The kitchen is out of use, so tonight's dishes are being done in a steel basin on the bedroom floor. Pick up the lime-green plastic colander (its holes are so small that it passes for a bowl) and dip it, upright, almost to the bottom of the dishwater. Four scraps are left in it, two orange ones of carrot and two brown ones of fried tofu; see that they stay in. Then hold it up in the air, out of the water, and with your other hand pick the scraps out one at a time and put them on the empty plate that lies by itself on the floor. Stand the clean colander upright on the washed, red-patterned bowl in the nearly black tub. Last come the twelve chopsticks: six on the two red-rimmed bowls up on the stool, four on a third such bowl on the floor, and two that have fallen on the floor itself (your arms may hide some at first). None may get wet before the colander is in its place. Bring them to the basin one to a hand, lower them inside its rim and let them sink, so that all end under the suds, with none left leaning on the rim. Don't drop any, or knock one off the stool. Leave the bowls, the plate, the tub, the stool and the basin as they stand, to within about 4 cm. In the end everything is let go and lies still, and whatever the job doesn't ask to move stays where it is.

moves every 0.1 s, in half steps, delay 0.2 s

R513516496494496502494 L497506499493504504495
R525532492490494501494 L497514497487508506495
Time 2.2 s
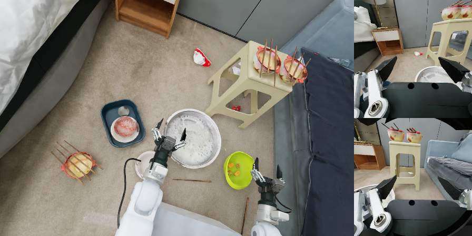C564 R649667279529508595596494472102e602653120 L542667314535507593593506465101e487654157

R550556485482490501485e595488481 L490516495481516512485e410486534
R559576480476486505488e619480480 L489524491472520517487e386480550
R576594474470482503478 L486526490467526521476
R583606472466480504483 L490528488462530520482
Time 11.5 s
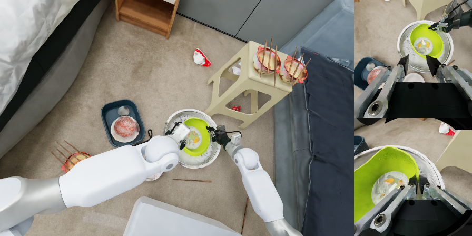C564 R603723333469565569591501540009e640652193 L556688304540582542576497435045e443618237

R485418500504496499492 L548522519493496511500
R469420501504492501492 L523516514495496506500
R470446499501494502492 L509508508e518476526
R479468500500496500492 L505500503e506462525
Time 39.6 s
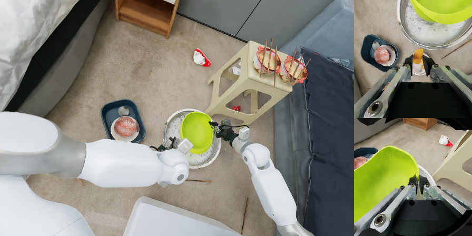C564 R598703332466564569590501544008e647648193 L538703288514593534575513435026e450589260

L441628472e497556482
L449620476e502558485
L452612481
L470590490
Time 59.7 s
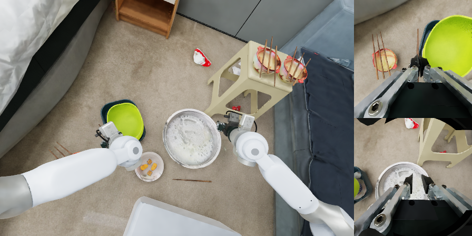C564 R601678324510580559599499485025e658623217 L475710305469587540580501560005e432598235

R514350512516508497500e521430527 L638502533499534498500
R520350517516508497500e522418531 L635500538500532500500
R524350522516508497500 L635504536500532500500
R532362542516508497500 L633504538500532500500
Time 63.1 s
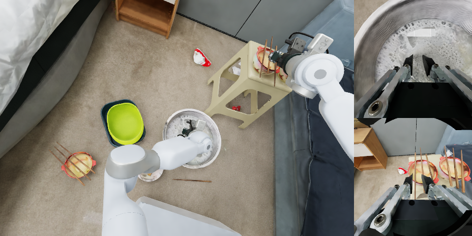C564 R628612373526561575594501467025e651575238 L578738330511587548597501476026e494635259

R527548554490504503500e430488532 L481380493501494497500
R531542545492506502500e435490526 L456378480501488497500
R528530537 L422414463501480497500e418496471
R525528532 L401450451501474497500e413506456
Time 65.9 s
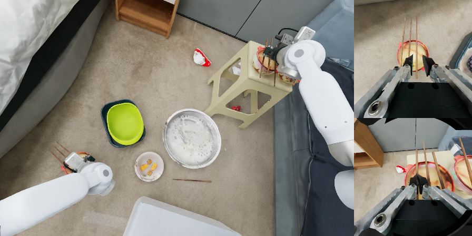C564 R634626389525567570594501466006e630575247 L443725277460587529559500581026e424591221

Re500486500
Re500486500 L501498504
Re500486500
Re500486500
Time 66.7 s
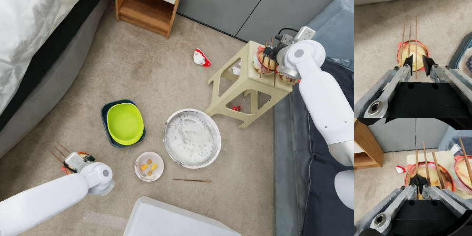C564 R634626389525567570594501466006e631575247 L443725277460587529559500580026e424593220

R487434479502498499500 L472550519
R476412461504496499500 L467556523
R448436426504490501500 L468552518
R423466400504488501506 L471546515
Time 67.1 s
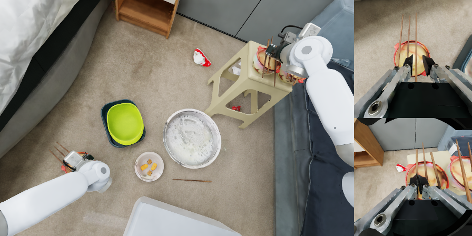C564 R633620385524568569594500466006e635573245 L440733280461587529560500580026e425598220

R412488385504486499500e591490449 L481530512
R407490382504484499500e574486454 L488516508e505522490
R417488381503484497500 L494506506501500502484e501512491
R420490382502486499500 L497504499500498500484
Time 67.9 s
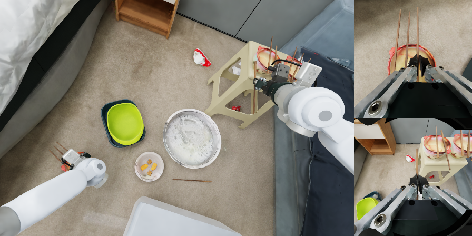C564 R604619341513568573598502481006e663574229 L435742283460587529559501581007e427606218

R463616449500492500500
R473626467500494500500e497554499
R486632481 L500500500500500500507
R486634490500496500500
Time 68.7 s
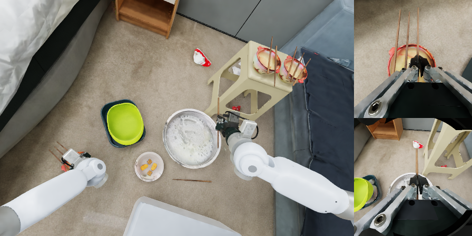C564 R590668324506567574600501491006e662597227 L436742283460587529559501581005e427606218

R499636498502500499500
R499634498
R504624501501500497500e466574479
R506614505e465572475
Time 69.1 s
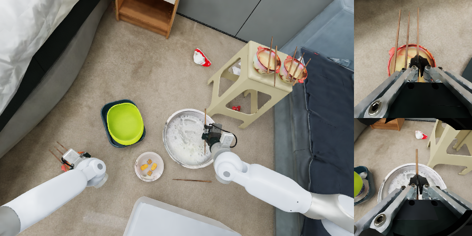C564 R586697323504567574600502494006e656613224 L436742283460587529559501581005e427606218

R512608505
R513602507
R515594508 Le499506490
R516588510e458550479 Le499506490
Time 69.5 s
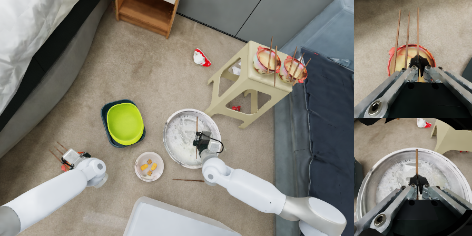C564 R585721321503567574600502495006e648627221 L436742283460587529559501581005e427606218

R516562512e468540478
R517544507
R513512515502502499520
R510494514502500499520
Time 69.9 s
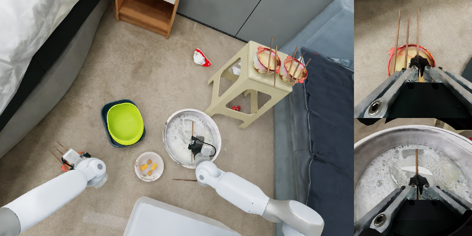C564 R585738321503568573600501495006e640636218 L436742283460587529559500581005e427607217

R510488514504500499515
R510488514
R508488512
R508488512
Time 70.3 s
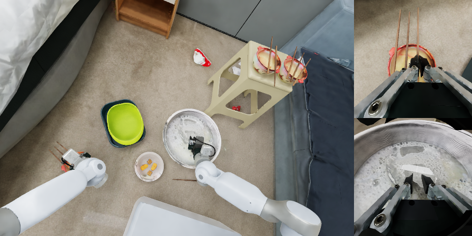C564 R586740321503568573600501495024e639637217 L435742283460587529559501581005e427607217

R507492510
R504496505
R503498503
hold
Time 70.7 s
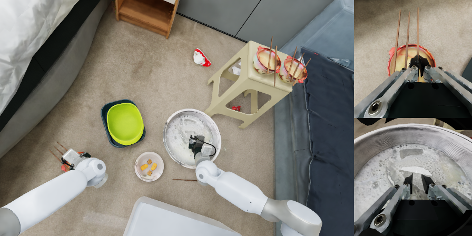C564 R586739322504567574600501495025e639636218 L435742283460587529559501581005e427606217

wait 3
R500478500 L500478500
R500458500 L500456500
R496424501 L515424508502502499500
R492402500 L533408506502506499500
R497374503501502504500e553472490 L570398516501512497500
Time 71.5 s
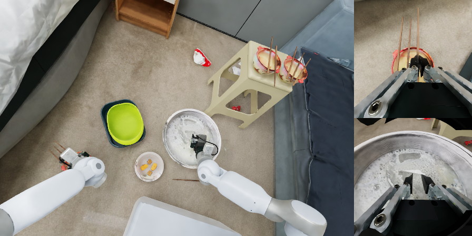C564 R588733322505567574600500494025e643634218 L435735283459587529559501581005e426601218

R499360503e552474484 L600400517499518498500
R508354506501504504500 L628418529501524496500
R513352509501506504500 L640438532501528496500
R519354509501506504500 L646468532501532497500
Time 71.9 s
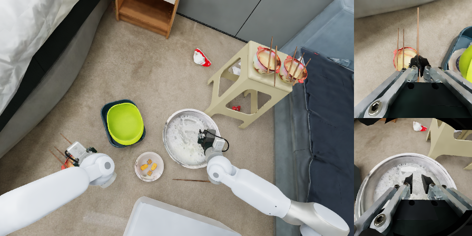C564 R591709323506567574600500492025e653627216 L448716286461586532566502575005e424592220

R524356509503506501500e531472492 L649488536501534497500e532610501
R526356509503506501500e525478492 L649500529499532496500e544616505
R525358507501506504500 L647498534501532497500
R528354510503506501500 L645498537501532497500
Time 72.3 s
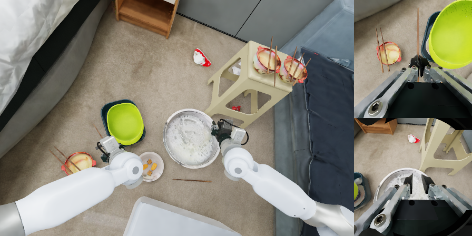C564 R597681324510567573599500486025e661619217 L477710293470587540582501558005e429607221

R528354510503508501500 L642502532499532498500
R528356510503508501500 L639500537500532500500
R531356513503506501500 L638502535500532500500
R540364529503506501500 L638502535500532500500
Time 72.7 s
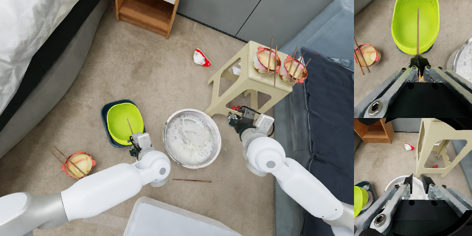C564 R604653326514568572598501480025e665610218 L507710300482587546593500536005e442626227

R548370546502508499500 L636502535500532500500
R560394573502510499500e501412529 L639502537500532500500
R563414596503508501500e497408530 L637502537502534499500
R577446612501508497500 L636502535502534499500
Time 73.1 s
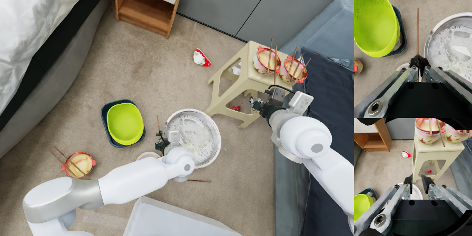C564 R612627333517568572597501475025e666598223 L537710306493587549599500513005e459637236

R575468619499506498500 L634504534500532500500e592522541
R572486618498506501500 L630520533500530500500e593516536
R573486616498508501500e452444542 L619538532501528502500
R561492594498508501500e453440538 L579572524499518503500
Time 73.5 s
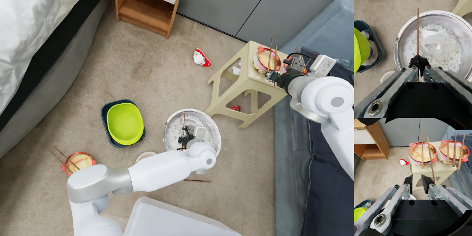C564 R625616355520567572596501473025e661585230 L567711313507587550599499488005e477642245

R555488577499506498500 L547594517499510503500
R539494551 L509608508
R526498530 L499600503
R510500514e491468505 L490578501
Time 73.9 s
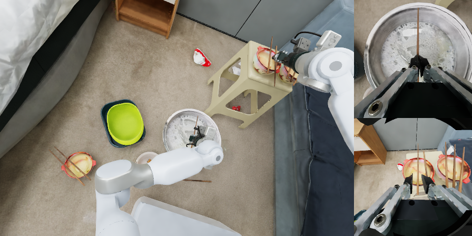C564 R635614374522567571595501470025e652576237 L583725317513587548597499475005e490645248

R501500504e497464499 L493558498
R504496501 L497526503500500500521
L497510499500500500521
L500500500500500500516
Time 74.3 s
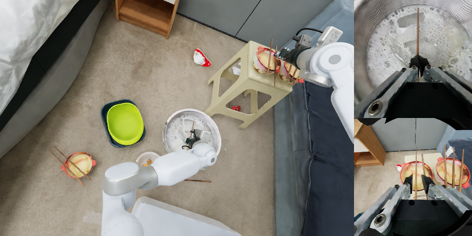C564 R637614377522567571595501469025e650571238 L583739317512587548597500475008e494646247

Re499488498 L500502500500500500505
Re499486498
hold
hold
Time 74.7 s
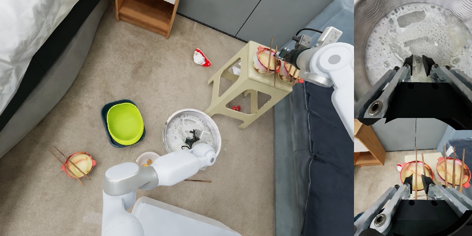C564 R637614376522567571595501469025e650570238 L582739317512587548597500476026e494647247

hold
hold
hold
hold
hold
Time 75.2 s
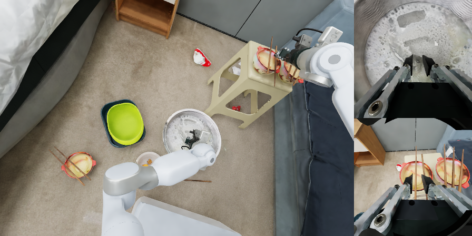C564 R637614376522567571595501469025e650569238 L582739317512587548597500476026e494647247

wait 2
R505514515 L500478500
R509526531 L500456500
R515544541500502500500 L501418502
R520550546 L503394501
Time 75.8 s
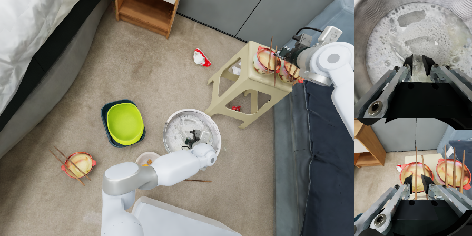C564 R638615379522567571595501470025e648569239 L582737317511587548597501476026e493646247

R523548541e437510528 L477380493501494497500
R523540535e433508527 L448380480501488497500
R520524523 L408420466501480497500
R514516512 L388458455501474497500
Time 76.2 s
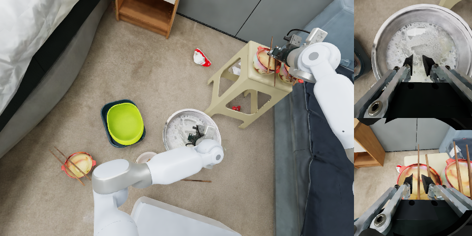C564 R640623388521567571595502470025e638572244 L577717316509587548598501480026e486643248

R509510503497502499484 L368486446500472500500e402486453
R503506501498502501484 L371488450501472497500
R500502500500500500485 L370490452499472498500
R497504499500500500493 L371492450500470500500
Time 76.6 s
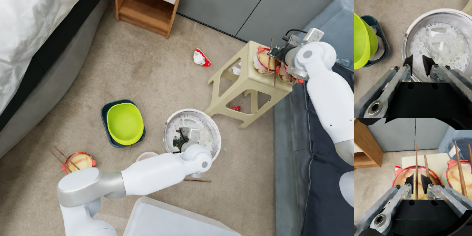C564 R642626390523567571595501469016e631573246 L552710308500587550600501500026e468640241

R497504499 L370492452500470500500
R496504499 L370494450500472500500
R496504499 L366490453500470500500
R497504499 L370492450499472498500
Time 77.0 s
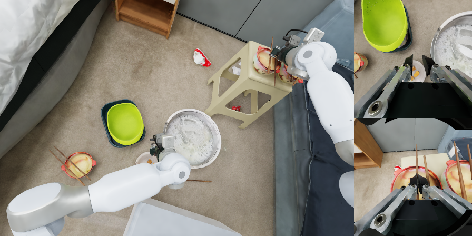C564 R643625390523567571595501468005e631573246 L523709299488587548598501522026e449632230

R497504499500500500506 L371494454500472500500
R497504499e498490501 L368496453500470500500e435410459
Re496488501 L370506452500470500500
L368514453501472502500
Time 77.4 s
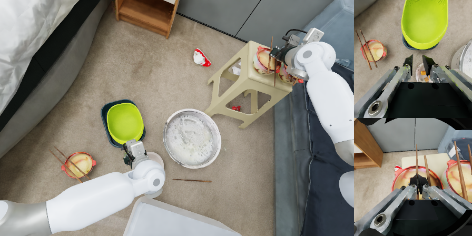C564 R642625390523567571595502468005e631573246 L495708289478587545590500543026e433616222

L371528454501472502500
L369538455499472503500
L369550457499474503500
L374554464499474503500
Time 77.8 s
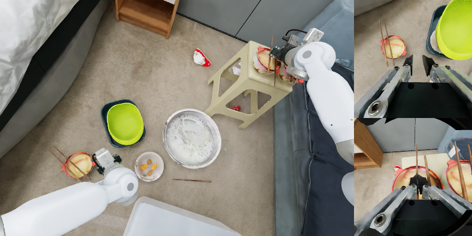C564 R642625390523567571595501468005e631572246 L469712280470587539579499562026e425597217

L396548467499478503500
L413538475501482502500
L442526480499488503500
L460516487499494503500e497502490
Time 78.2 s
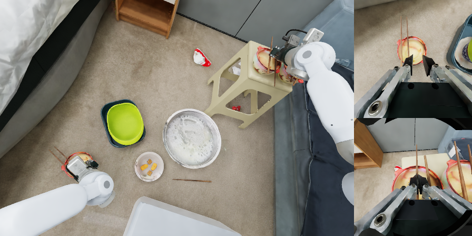C564 R642626390523567571595501468005e631572246 L447722273464587534567499574026e423588218

L484508495
L494502494
L501498502
hold
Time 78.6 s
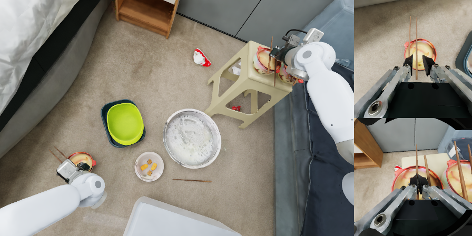C564 R642626390523567571595501468005e631572246 L440726270462587531564500577026e423588217

hold
hold
hold
hold
hold
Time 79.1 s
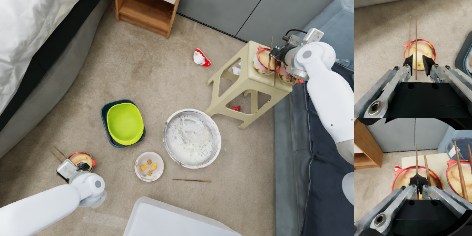C564 R642626390523567571595501468005e631571246 L440725271462587532564500577026e423589216

R500482500 L493518504
R500462500 L485536511
R488436481502498499500 L472552519
R480416462 L465558523
R448440428502492499500 L467554521
R419474401502488499500 L470544520
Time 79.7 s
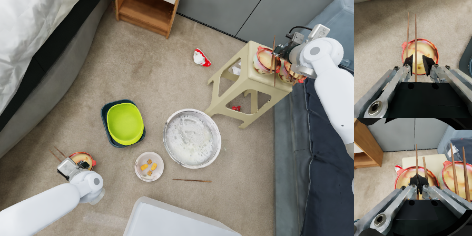C564 R642619387523568570595501468005e636568244 L438733273463587531564500577026e423596213

R410494383500486500500 L479528513e507536483
R408496380500484500500 L485518507e505524488
R413492382503486501500 L490508503501498502484
R417494381503488501500 L495502504501498502484
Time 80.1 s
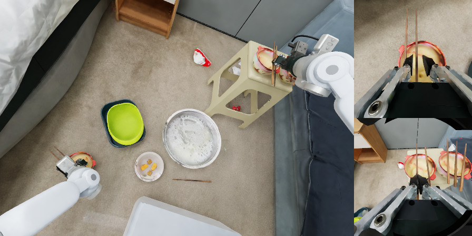C564 R630615366520568571596501473005e656562233 L433741276462587531564500577026e425604210

R417500381502488499500 L498500501500500500484
R420504382502488499500 L499502498500500500493
R423528388500488500500e526522477 L499502498
R427548393500490500500e521532485
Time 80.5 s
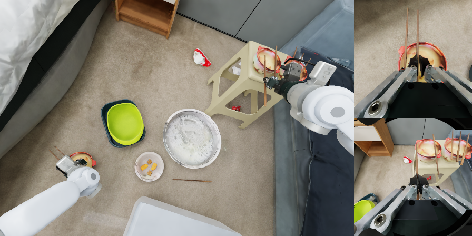C564 R614616342514567573598501480005e667562224 L433741277462587531563500577007e425605209

R437586413498490501500
R447606431500490500500
R467628454
R474636470498496501500
